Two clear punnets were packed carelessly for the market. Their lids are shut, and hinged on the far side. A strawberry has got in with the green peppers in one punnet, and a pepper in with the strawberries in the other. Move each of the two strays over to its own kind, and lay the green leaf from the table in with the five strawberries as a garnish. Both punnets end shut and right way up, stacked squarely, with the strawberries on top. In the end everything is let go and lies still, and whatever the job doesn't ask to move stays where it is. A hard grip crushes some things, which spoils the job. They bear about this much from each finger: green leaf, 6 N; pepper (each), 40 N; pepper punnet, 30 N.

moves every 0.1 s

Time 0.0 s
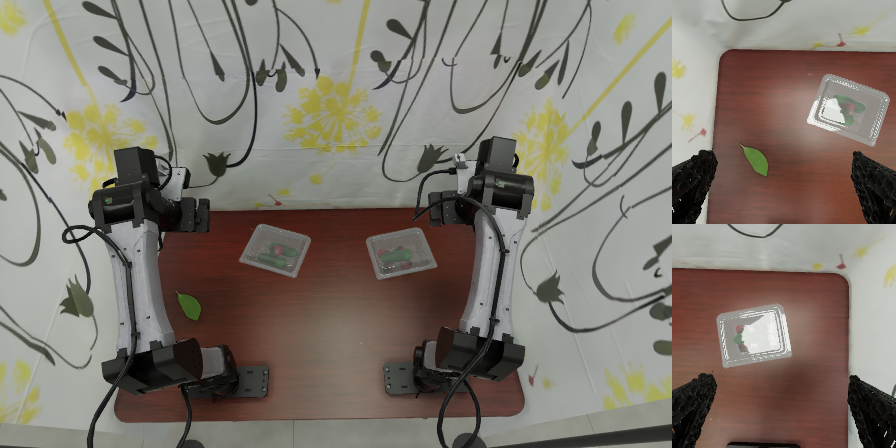C557 R563667365498588547600501504094 L419666362496587549600503503094

R498513506496505501500
R495527512492510502500
R495529514491510502500
R495533518490513502500
R497532520491516502500
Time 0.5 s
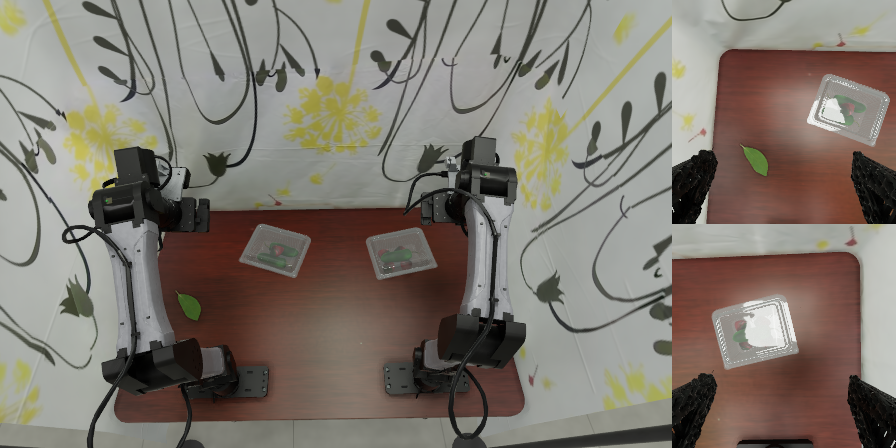C557 R561677369499593536600503495094 L419666362496587549600503503094

R496529517493514502500
R496532518491516502500
R496534518490517502500
R496528515492515502500
R496531515491516502500
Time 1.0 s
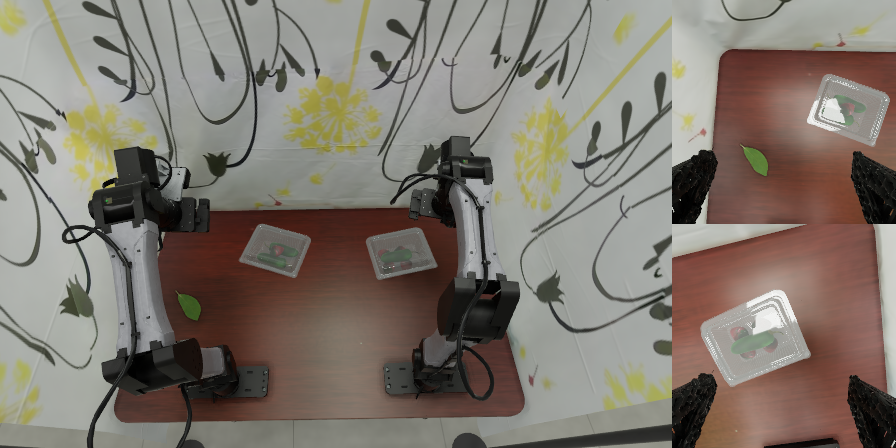C557 R559690375501597523598504479094 L419666362496587549600503503094

R495532515490517502500
R495527513492514501500
R494530514491514501495
R495526513492514501495
R495526513492513501500
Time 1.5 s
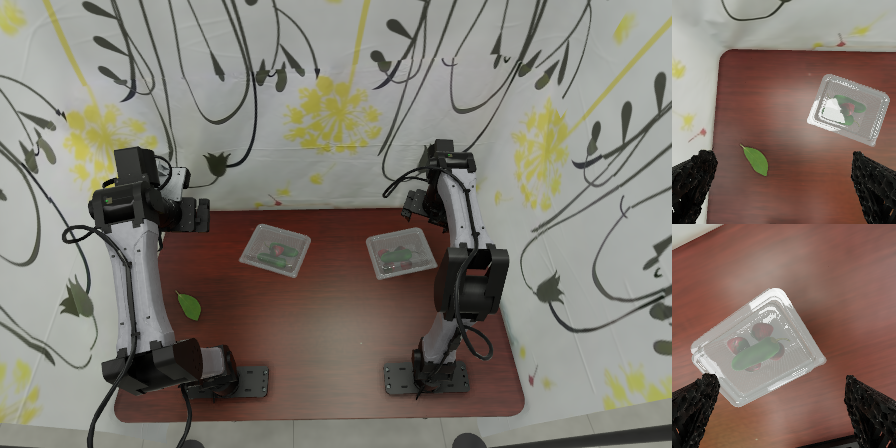C557 R557703379501600510593502463090 L419666362496587549600503503094

R496518511494510501500
R496511511496509500500
R496507510497508500500
R495509509497507500500
R496510506496506500500
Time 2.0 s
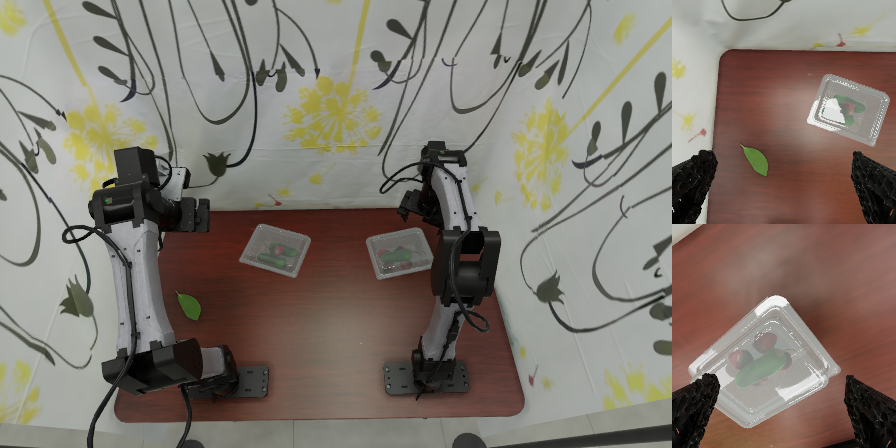C557 R556709383501600504589501454090 L419666362496587549600503503094

R496508505496506500500
R496506505497505501500
R496506505497505501500
R496506505496505501500
R495506505496504501500
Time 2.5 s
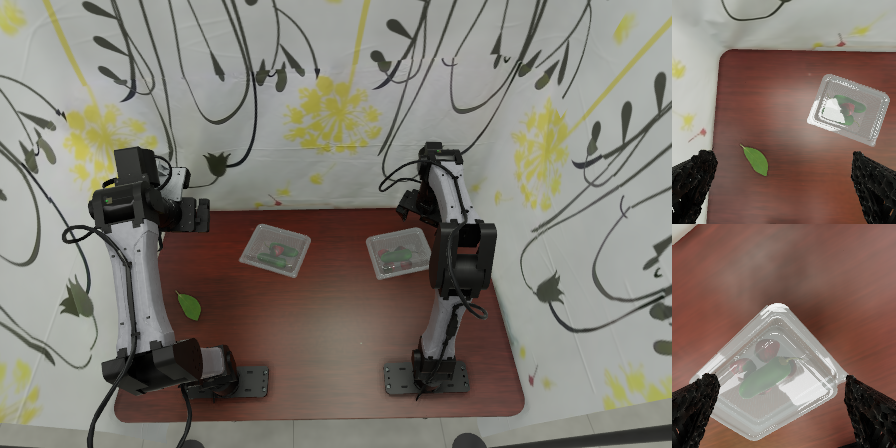C557 R556713385501600501586500450090 L419666362496587549600503503094

R495503502497503501500
R495501499497502501500
R495499498
R495499498
R495499498
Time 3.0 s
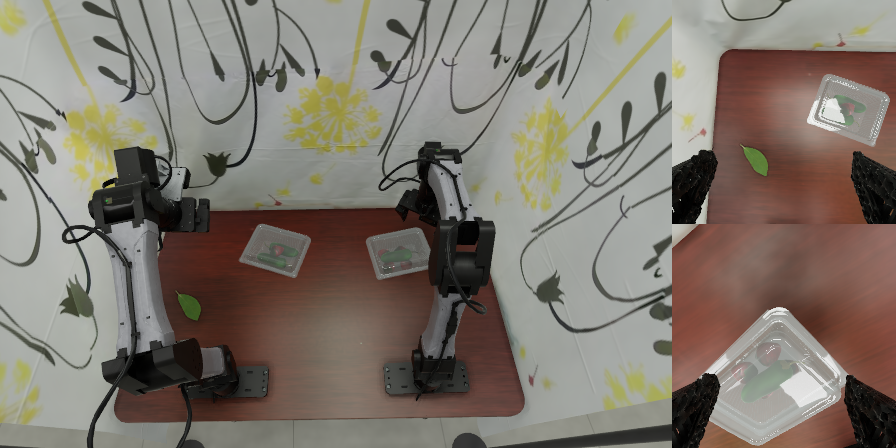C557 R556714386501600500586499448090 L419666362496587549600503503094

R495499498
R496499497
R498500495
R499500494
R500500495
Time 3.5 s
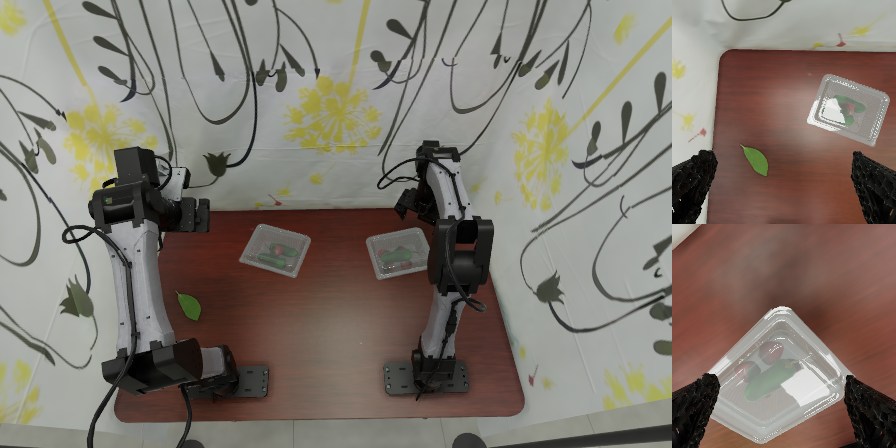C557 R555713386501600499585499448090 L419666362496587549600503503094

R500500497
hold
hold
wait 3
R500514503
R501528505
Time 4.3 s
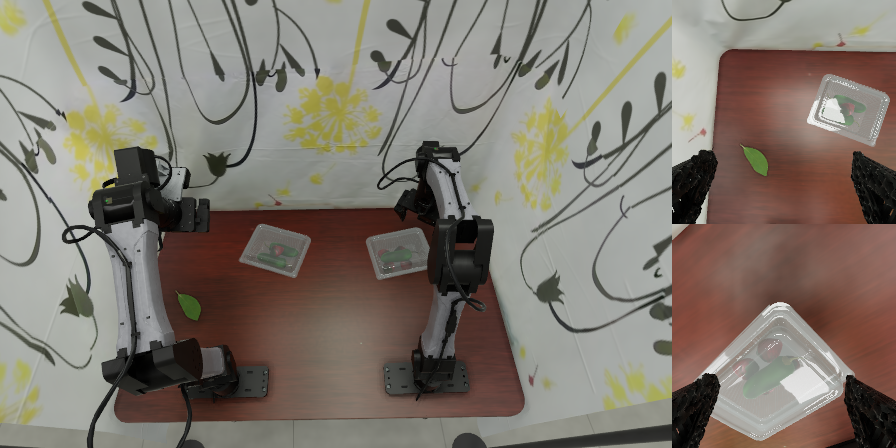C557 R555714386501600498585498448090 L419666362496587549600503503094

R501535505
R501537505
R499529504503500500500
R497522503505500500500
R493514497505500500500
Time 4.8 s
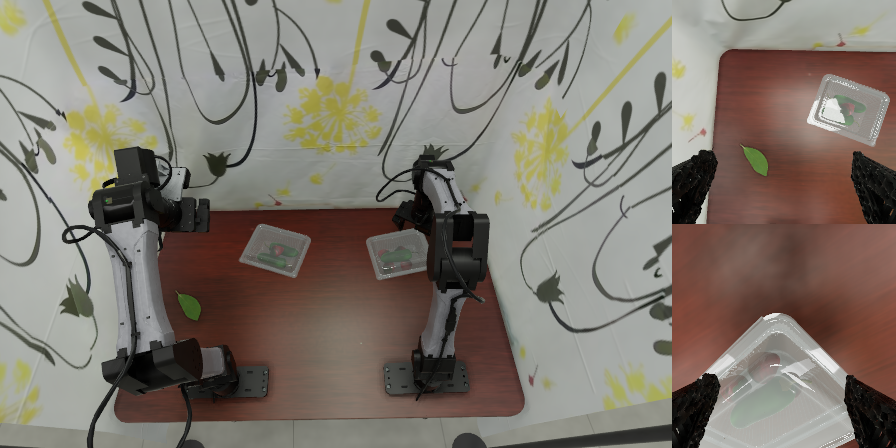C557 R555726384500600494585497448090 L419666362496587549600503503094

R489507492505500500500
R480499485505499500500 L501513501498499492480
R474495479505499500500 L503526502496498485480
R469495475505498500500 L505538503495498478470
R469495475505499500500 L508540507496498475480
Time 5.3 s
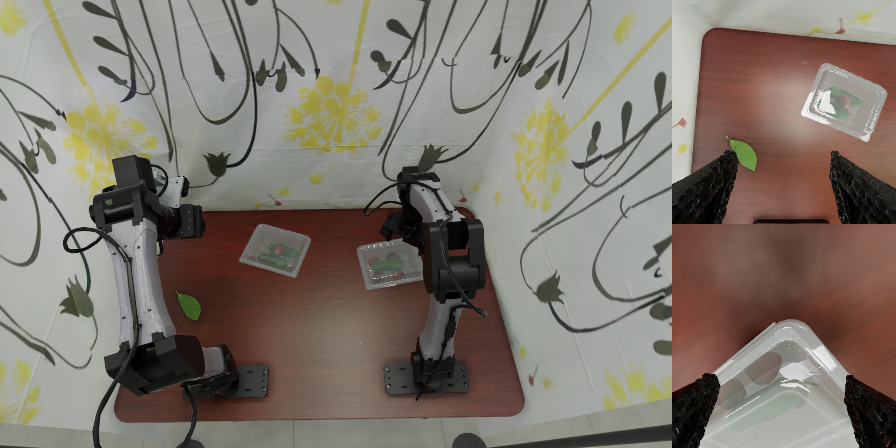C557 R546728376501600494587496451089 L418675360506590543599491506060

R469495475505500500500 L510538510498499474474
R470495476505501500500 L511535511499499473483
R470496476505501500500 L511533511499499472476
R470496475505501501500 L511532511499499472484
R484490490505502501500 L511532510499499472478
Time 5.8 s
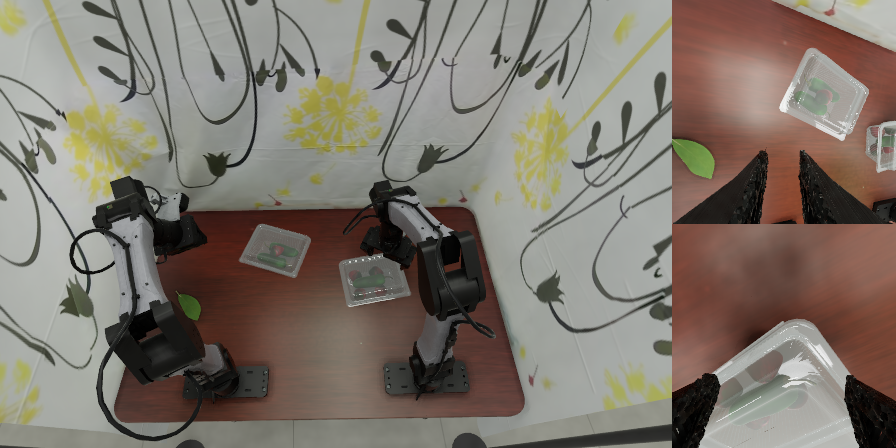C557 R532727365502600494589496454089 L420692362532588536591461514020

R497484504505502501500 L512532509499499472486
R505470511505503501500 L512529508500499474484
R507457511505502501500 L511526508500500475490
R508456505503502500500 L510520507501500479500
R499468493502494495487 L509523507501500477500
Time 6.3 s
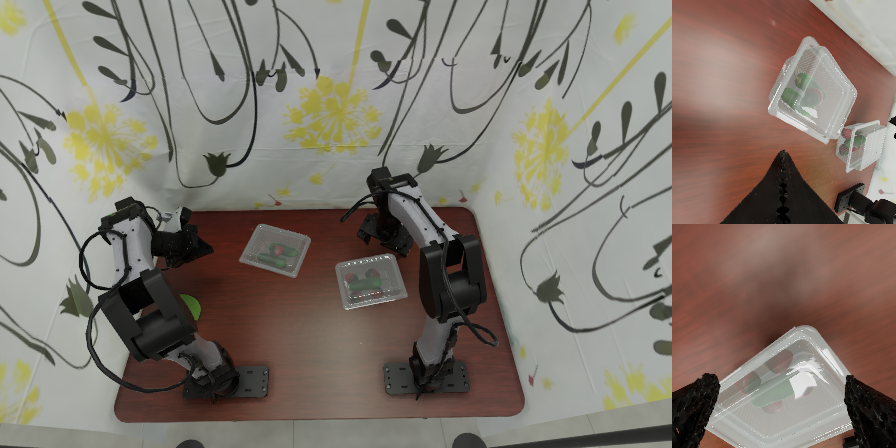C557 R531717370500600500588500453086 L421705364553578534577439520000

R490479485502487490487 L510528506500499475500
R483486481504481487481 L510533505498498472500
R480485484506478485487 L511534505498498471500
R484484488509479484481 L509518504501499479500
R486483490510479484487 L508504503503499486500
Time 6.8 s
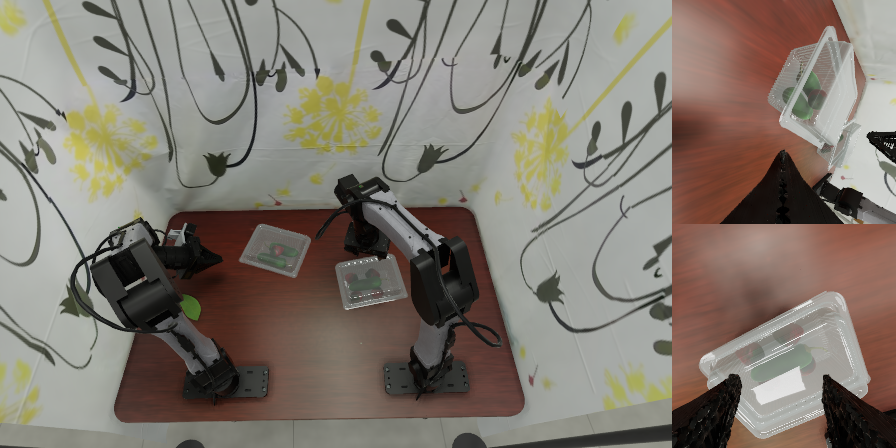C557 R520714363513599502596488475056 L423720365571563531558423526000

R488485489510478484482 L506492502504499492500
R490486489510478483488 L506492501503499493500
R492488489510478483484 L505493499502500494500
R495489489510478483490 L505493499501500494500
R496491489510478483486 L505495498500500495500
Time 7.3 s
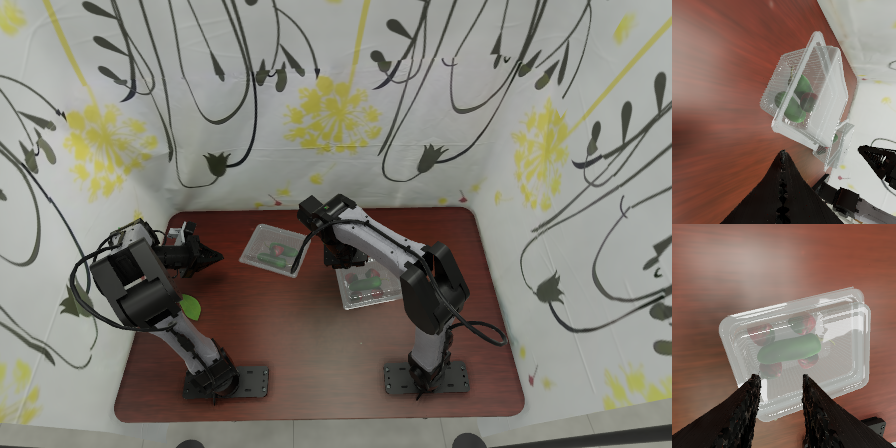C557 R510712357526595515596474501030 L423719367573560533555420522000

R498493487510477482490 L504496497499499496500
R499496485509477482485 L504498496498500496500
R501498484509477481490 L503499496497500497500
R502498485509477481489 L502500496
R503498485510477481493 L501501498
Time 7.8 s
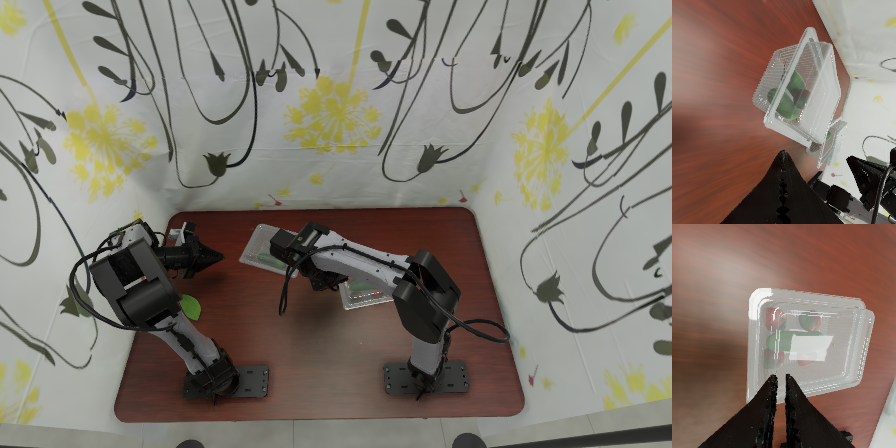C557 R503713349534589532587457526006 L424718366575557533552418523000

R503499484510477481491
R503500483510477481500
R503501482510477481500
R504502481510477481500
R507504482509479481500
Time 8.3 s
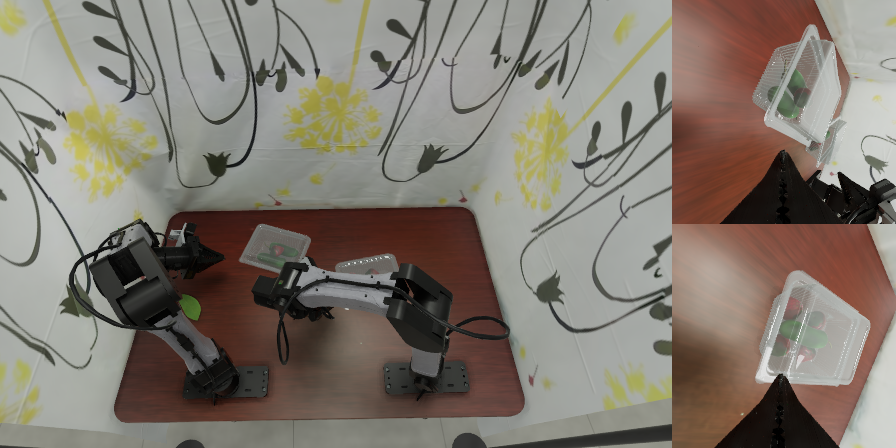C557 R499715338536580548568442545000 L425718366575557533552418524000

R508504485509481482500
R509503490508484484500
R510500497507489488500
R511499499507490489500
R511499499507491489500
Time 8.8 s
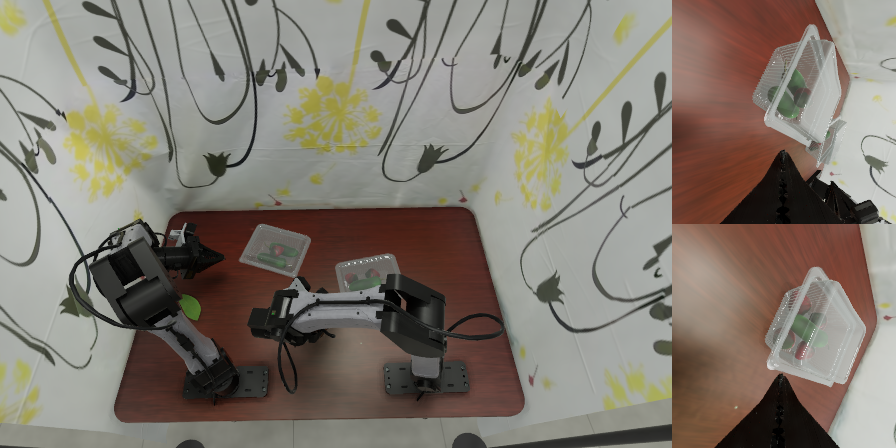C557 R498717332536574557554434552000 L425718366575557533552418524000

R510500498507490489500
R509500498506490489500
R509499499506491489500
R509499499506491490500
R509499499506491490500
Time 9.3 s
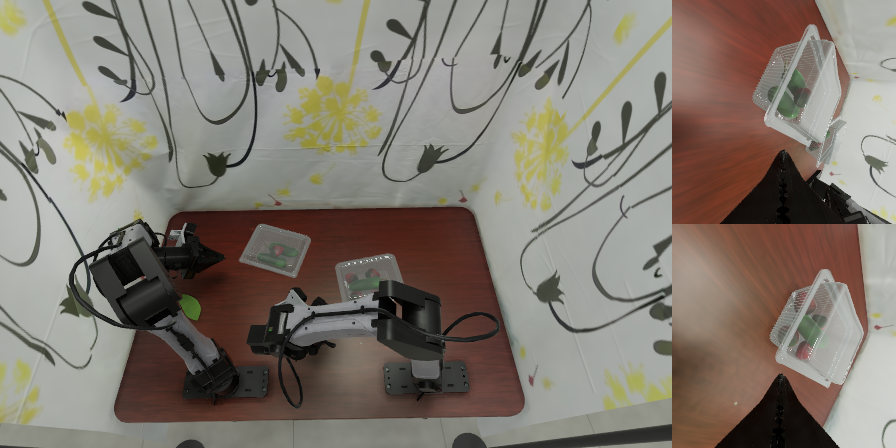C557 R498718329534571562546430555000 L425718366575557533552418524000

R511498502506493491500
R510497505506495492500
R511496507505496492500
R511496507505496493500
R511496506505497493500
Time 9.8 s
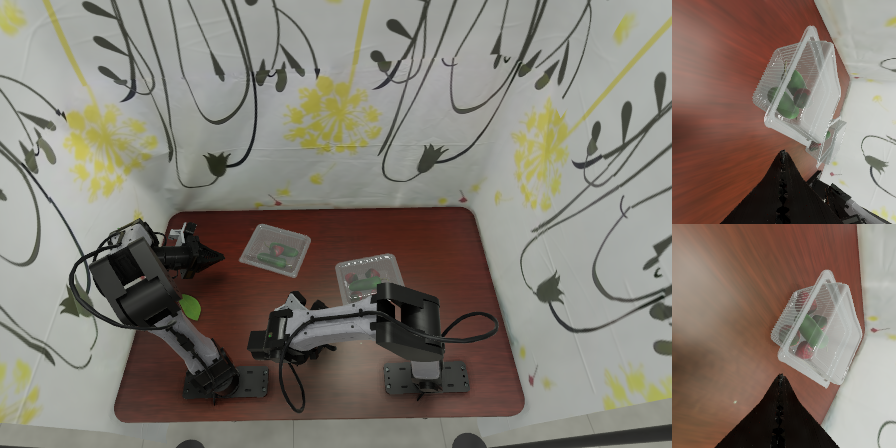C557 R498718328534570563543429555000 L424718366575557533552418524000

R511496506505497493500
R508496505504497494500
R505497504503498496500
R503498502502498498500
R502499501
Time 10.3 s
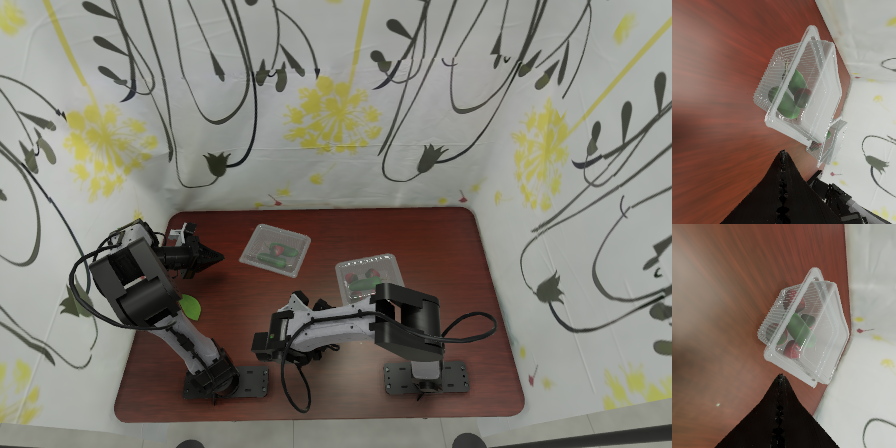C557 R500718330536565567537424553000 L424718366575557532552418524000

hold
hold
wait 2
R500510501 L503511502
R501521502 L506522503
R500529503 L508530504
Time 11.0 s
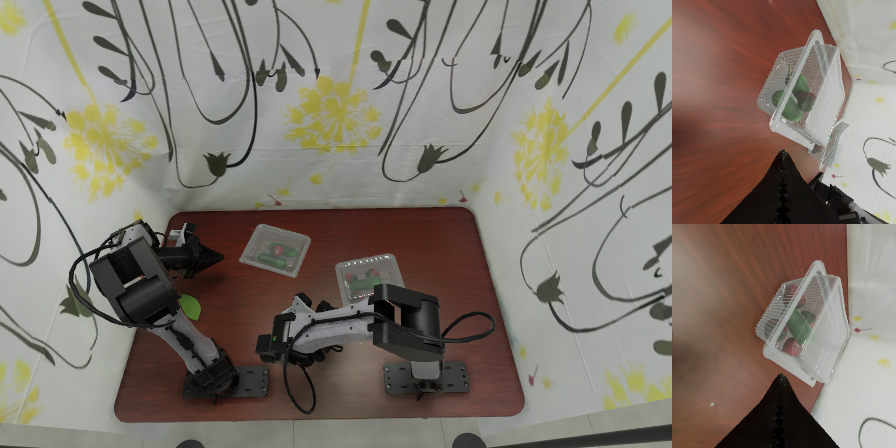C557 R503720330538564567534423554000 L424720366575558533552418524000

R496532504499501504500 L510532503
R493529505500501505500 L510527503
R493523507500501505500 L510520505
R495518510500501505500 L512515505
R497514512500502505500 L513512505
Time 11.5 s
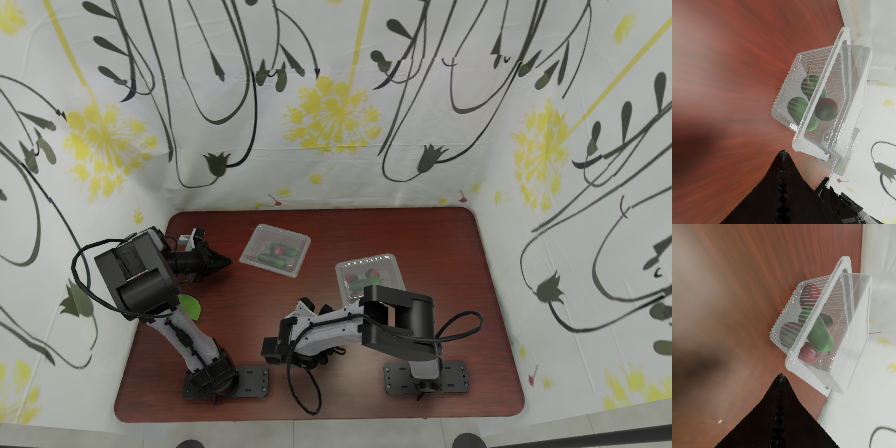C557 R504727331537564567533423555000 L427728368575558532553419525000

R497511510500502505500 L511509503
R497508510500501505500 L510506503
R497506510501501505500 L511505502
R498505511501501505500 L514504502
R498503512501501506500 L515503502
